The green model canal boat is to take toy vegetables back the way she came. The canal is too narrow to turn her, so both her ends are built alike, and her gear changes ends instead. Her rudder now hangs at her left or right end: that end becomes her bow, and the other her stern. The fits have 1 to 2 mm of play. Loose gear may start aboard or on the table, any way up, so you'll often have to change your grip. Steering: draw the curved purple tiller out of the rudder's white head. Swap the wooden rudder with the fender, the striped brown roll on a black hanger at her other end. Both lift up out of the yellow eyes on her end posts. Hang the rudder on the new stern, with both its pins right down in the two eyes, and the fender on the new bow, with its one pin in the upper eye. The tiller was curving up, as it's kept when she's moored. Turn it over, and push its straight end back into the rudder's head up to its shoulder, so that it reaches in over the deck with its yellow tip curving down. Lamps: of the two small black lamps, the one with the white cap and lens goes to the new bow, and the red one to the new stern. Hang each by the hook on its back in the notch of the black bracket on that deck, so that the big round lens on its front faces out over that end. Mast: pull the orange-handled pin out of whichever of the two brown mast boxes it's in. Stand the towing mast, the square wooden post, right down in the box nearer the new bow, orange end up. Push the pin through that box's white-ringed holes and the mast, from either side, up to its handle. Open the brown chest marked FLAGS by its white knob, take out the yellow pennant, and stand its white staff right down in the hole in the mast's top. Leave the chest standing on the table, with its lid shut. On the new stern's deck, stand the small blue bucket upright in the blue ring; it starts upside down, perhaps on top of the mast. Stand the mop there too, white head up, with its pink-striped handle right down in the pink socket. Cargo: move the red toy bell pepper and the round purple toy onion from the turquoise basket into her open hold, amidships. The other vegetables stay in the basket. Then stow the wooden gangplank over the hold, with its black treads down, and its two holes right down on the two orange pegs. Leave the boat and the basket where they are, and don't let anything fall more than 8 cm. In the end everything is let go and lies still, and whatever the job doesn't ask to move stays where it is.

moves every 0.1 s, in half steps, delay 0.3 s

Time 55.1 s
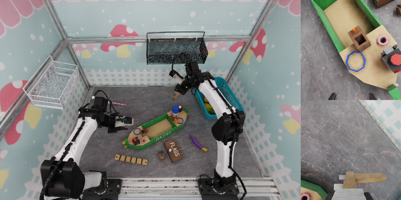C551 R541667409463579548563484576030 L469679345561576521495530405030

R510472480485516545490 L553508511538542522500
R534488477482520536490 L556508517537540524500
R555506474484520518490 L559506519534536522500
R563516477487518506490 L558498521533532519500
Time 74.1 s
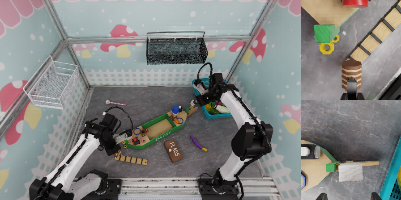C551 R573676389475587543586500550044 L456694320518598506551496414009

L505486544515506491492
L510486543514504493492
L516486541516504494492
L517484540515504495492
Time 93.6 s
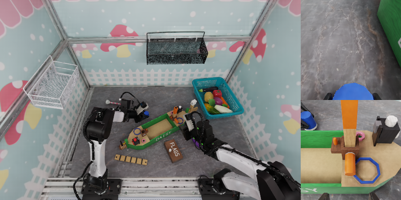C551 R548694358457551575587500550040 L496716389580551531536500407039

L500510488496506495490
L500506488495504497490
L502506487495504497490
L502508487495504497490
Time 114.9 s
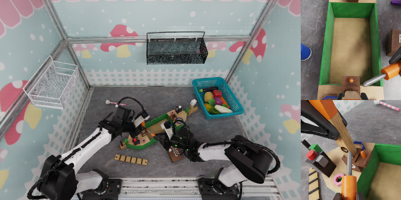C551 R506693339412529537546537580015 L492685348561571535550499414015

L502520497499500502490
L502528497
L501532498
L500522500
L501520498
L501518498
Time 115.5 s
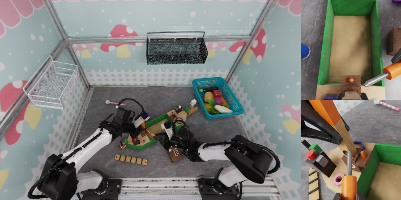C551 R506693339412529537546537580015 L492688348561571534551498414015

L501520498
L501520498
L501520498502500501490
L501522498
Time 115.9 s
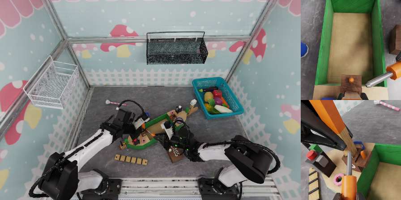C551 R506693339412529537546537580015 L492691348561571535551498414015

L501516498
L501510498
L501508498
L501508498
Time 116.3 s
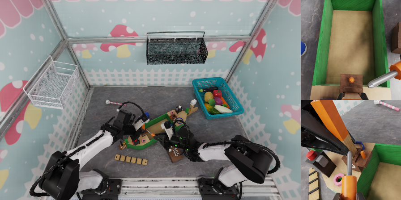C551 R506693339412529537546537580015 L492694348561571535551499414015

L499506497
L499506497
L498506499
L498506499
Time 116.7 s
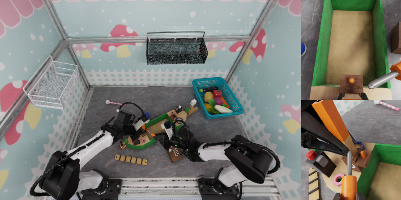C551 R506693339412529537546537580015 L492694348561571535551499414015

L499506497
L498506499
L498506499
L498506499
L498506499
L498506499
R504496493499506494490 L498504499499500502516
R511492486499512490490 L498502499500500500516
R520486473498522482490 L498502499500500500514
R532482469496532473490 L498490506
R529506474495540463490 L499488509
R526532486492546457490 L499488509
R520546499496550455490 L491476503
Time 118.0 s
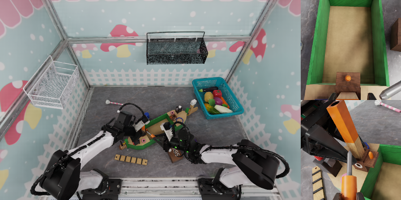C551 R505689335413531540549535580015 L492696347561572534550498414030

R523542505502552456490 L481466500
R514544511509548461490 L474456493
R504544517514546464490 L470446488
R499542521515540469490 L471446486
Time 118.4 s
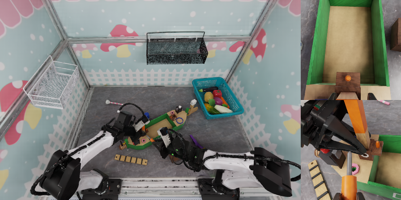C551 R504689328425543550564527572015 L492696347561572534551498414030

R499532521515536477490 L474452485501502498500
R505516522514530485490 L480464487
R506510520512524489490 L482474491499500497500
R507508519511520490490 L482476495
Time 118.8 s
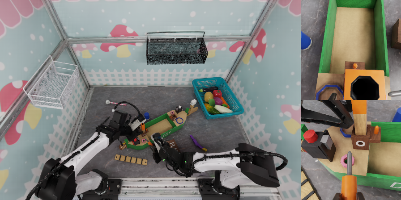C551 R501696327441552563577511563015 L487690346560571536553499415030

R502506518511518490490 L481476500502498497500
R503504514510516492490 L487476498
R504502517508514495490 L490476501502500497500
R505504518505512496490 L488478504502498497500
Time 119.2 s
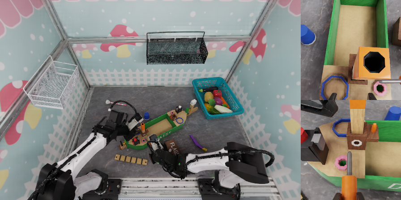C551 R499699329449551569582504557015 L483689346559572537555498416030

R504504519504510498490 L486478507
R504500519503510499490 L492478505
R507496519504510501490 L497478501
R506492516504508501490 L503478499
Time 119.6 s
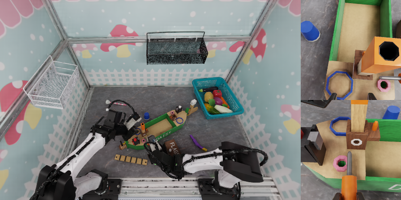C551 R499701329452552571583501555015 L481689346558572538557497418030

R507494514504508501490 L503478499
R509494515503508499490 L503478499
R509496515504508498490 L503478499
R508496513504508498490 L500480500
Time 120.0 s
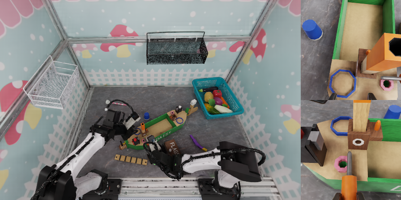C551 R498702329452551571583501555015 L480689347558572539558497418030

R508498510503506499490 L501486498
R507502507 L499494497
R505502503
R504504501
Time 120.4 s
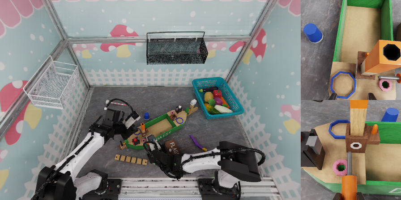C551 R498701330453550573584500554015 L480686347559571539557498418030

R501504498
R501504498
R501504498
R501502498
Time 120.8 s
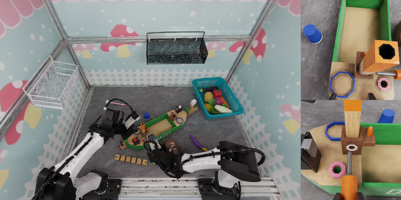C551 R499701331455550574585500552015 L480686347560570538556497417030

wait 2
R501502498
R501502498
hold
R501502503499504497490
R497502508499510497490
R497500508499510497490
R497496508501506498490
R499494504
R501494503
R499494502
R501494503
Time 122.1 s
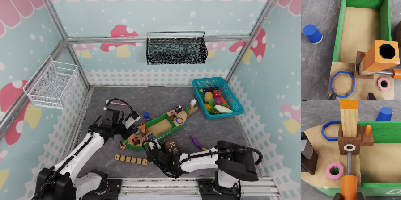C551 R499701332457551575587500550015 L480686347560570538556498417030

R499494502
R499494502
R497494501
hold
hold
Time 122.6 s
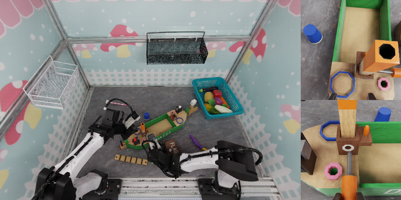C551 R499701332458550576587499549015 L480686347560570538556498417030

hold
hold
R498496499
R495492497
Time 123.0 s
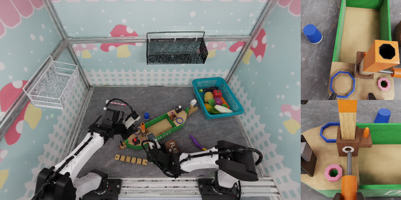C551 R499701332458550576587499549015 L480686347560570538556498417030

R495492497
R497492498
R499496497
hold
R499496497
R499496497
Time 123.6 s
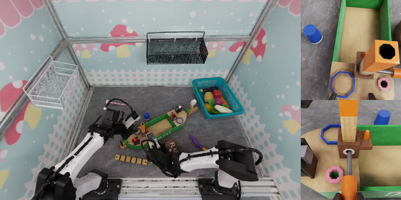C551 R498700333459550576588499548015 L480686347560570538556498417030

R499496497
R499496497
R499496497
R498496499
R498496499
R498496499
R499498497
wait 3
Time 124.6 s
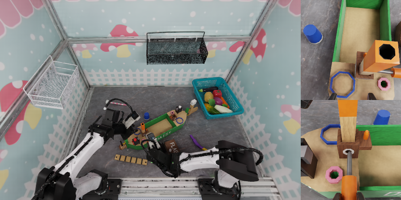C551 R498700333459550576588499548015 L480686347560570539556498417030

hold
R499504497
R498506496
R498506496
R499506497
R500506500
R500506500
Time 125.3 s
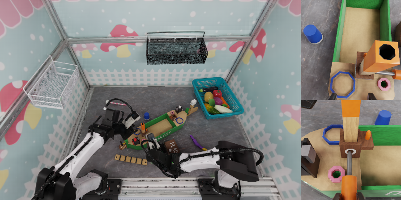C551 R498700332458550576587499549015 L480686347560570539556498417030

R502506501
R500506500
R500506500
R500506500
R500506500
R500506500
R500506500
R500506500
R500506500
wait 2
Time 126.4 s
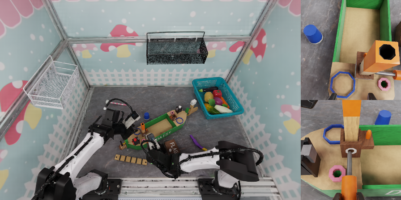C551 R498700332458550576587499548015 L480686347560570539556498417030

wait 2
R497500505
R496500509
R494498513
R492496516
R491492513
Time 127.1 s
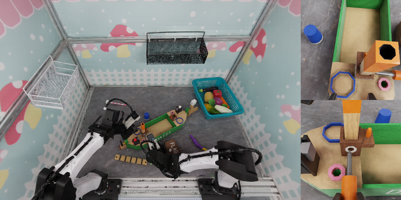C551 R498701332459551576587499548015 L480686347560570539556498417030

R491492511
R493490510
R493492510
R493492510
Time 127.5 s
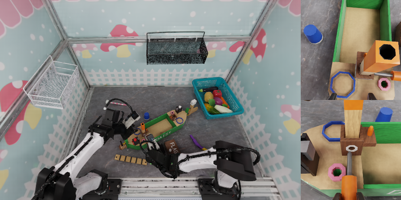C551 R498701332459551576588498548015 L480686347560570539556498417030

R495492508
R494494506
R494496501
R496498499
R496498499
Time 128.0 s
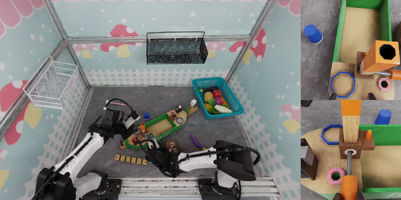C551 R497701333459550576588499548015 L480686347560570539556498417030

R497498498
R497498498
R497498498
R497498498
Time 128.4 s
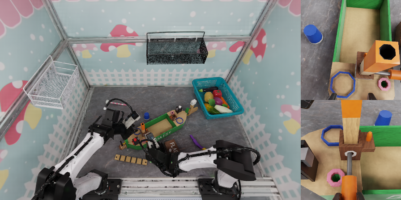C551 R497701333459550576588499548015 L480686347560570539556498417030

R497498498
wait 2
R493500510
R490500520502498501490
R486500525503496502490
R486500522503494502490
R488500518503494502490
R489500517503496502490
R489500517505496503490
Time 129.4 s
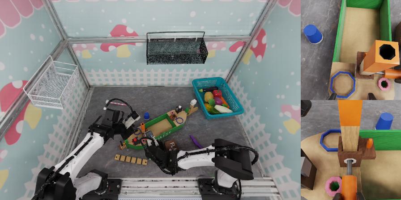C551 R496701336458550576587499549015 L480686347560570539556498417030

R490500515505496503490
R491498513
R493498507
R495498504
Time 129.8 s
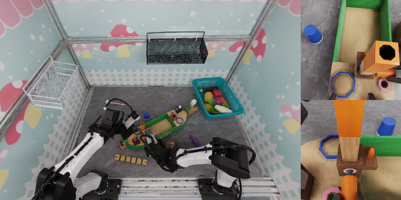C551 R494701339456549575586499551015 L480686347560570539556498417030

hold
hold
hold
hold
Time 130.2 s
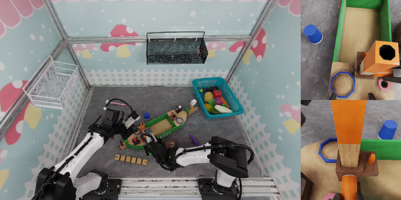C551 R494701340455548575585499552015 L480686347560570539556498417030

R499500502502500501516
R500500500500500500516
R500500500500500500513
R507504500
R511510498
R513512499497502493500
R520506487497502493500
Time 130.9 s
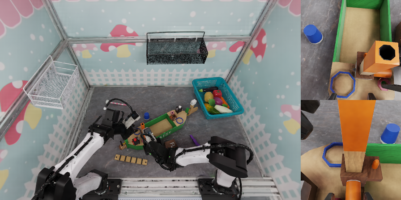C551 R492699341453546575585501553030 L480686347560570539556498417030

R525500476497502493500
R530496472497502493500
R533490467499504494500
R539490466499504494500
R542496468497506493500
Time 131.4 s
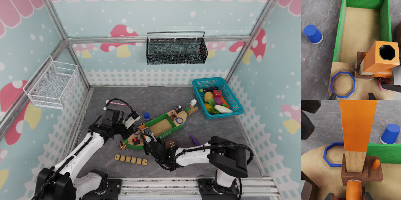C551 R492699340453547575584500553030 L480686347560570539556498417030

R551496476494506491500
R553494484492508490500
R559496500490506486500
R563500513487506484500
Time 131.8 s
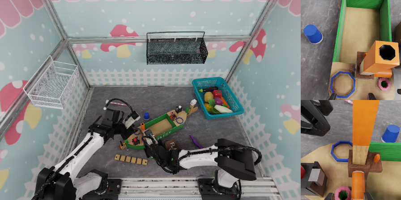C551 R494696336451546574584501555030 L480686347560570539556498417030

R563504524483504482500
R563504531481504481500
R558498535480500480500
R554490538477498480500
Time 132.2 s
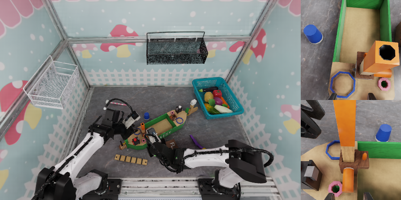C551 R500692338454550573585501552030 L480686347560570539556498417030

R559486545475496479500
R563488546472496477500
R561492535473494475500
R562494529470492476500
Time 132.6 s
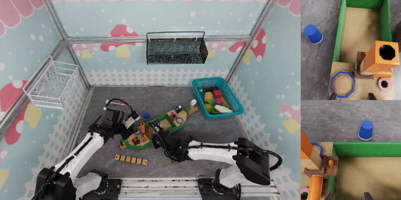C551 R507691346459558570587500550030 L480686347560570539556498417030

R566496526469492475500
R572496528466492475500
R561506516469494478500
R559516512466492475500
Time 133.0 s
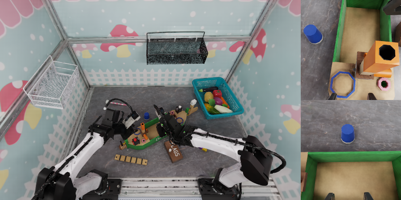C551 R516685358465568564587499549030 L480686347560570539556498417030

R563520513463492476500
R568512523460492477500
R560512510467494481500
R557512504467494481500
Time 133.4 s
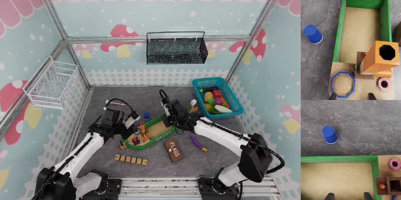C551 R523681366469575558587498549030 L480686347560570539556498417030

R562516500463492480500
R562512507463494483500
R574514515462496482500
R572520506460496481500
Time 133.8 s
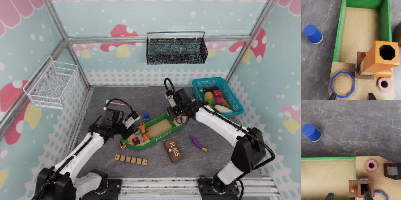C551 R531679375474584548587498550030 L480686347560570539556498417030

R553524492463494483500
R549532484463494483500
R544534481464494486500
R540530486467494488500
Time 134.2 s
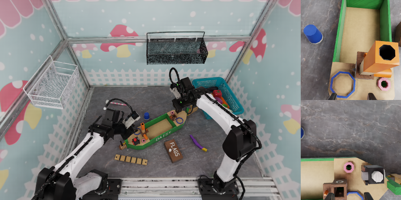C551 R540677384480589542588498548030 L480686347560570539556498417030

R531526477472496491500
R529526471475498491500
R521524471477498492500
R521524478478498493500
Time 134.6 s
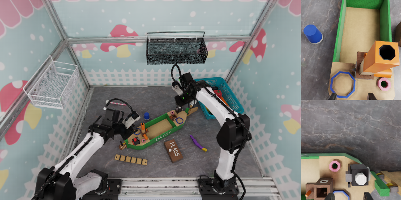C551 R546680389484593533587498549030 L480686347560570539556498417030

R520526480478498493500
R521524475480498494500
R514524471482498495500
R510526470482498495500
